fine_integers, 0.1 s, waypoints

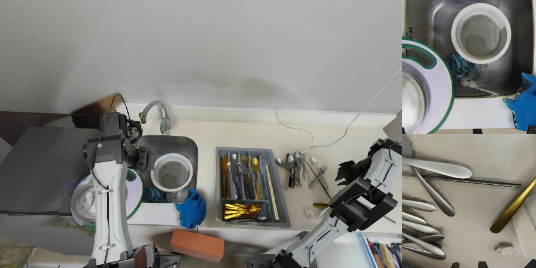R 308 -511 129, 5 13 -99, -94 -32 -9, 16. L 274 277 293, 43 -1 -90, 0 -100 1, 92. Camera -69 72 877, 63 0 -78, 3 -100 3
30795,-51100,12894,-24455,17407,512,1587,27380,27664,29327,30537,-1,6900,9220

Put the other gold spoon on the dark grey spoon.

27407,-54865,12143,-22372,19609,425,1502,27393,27665,29346,30535,-2,6916,9220
